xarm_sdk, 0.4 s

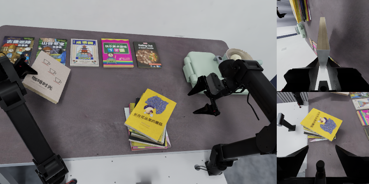R 203 -205 185, 3 62 -78, 100 -8 -2, 87. L 387 409 138, 28 -79 -55, 1 58 -82, 16. Camera -251 201 839, 60 -23 -77, -14 -97 18
right.set_servo_cartesian([203.3, -205.1, 185.5, -178.5, -38.5, 84.7])
right.set_gripper_position(843)
left.set_servo_cartesian([386.6, 408.7, 137.8, -124.0, 9.7, -167.2])
left.set_gripper_position(159)

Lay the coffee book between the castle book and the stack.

right.set_servo_cartesian([204.5, -209.9, 196.1, -179.4, -43.7, 89.2])
right.set_gripper_position(848)
left.set_servo_cartesian([406.6, 514.1, 126.4, -125.7, 16.5, -157.2])
left.set_gripper_position(0)
